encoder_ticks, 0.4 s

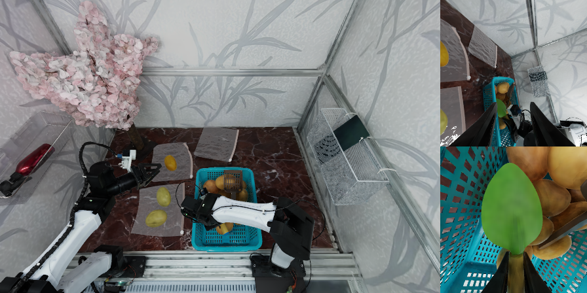R joints 66 93 63 -61 21 40, 167 -79 82, 32 -17 -93, 39 -87 29, 19. L joints -5 54 34 3 45 -56, 288 158 252, 61 -76 -21, -17 -38 91, 50. Camera -121 -78 894, 63 -1 -78, 0 -100 1
2797,3111,2760,1359,2287,2504,19,1989,2663,2433,2083,2558,1413,50

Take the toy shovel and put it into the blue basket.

2798,3111,2758,1359,2289,2507,46,1989,2663,2433,2083,2558,1413,50
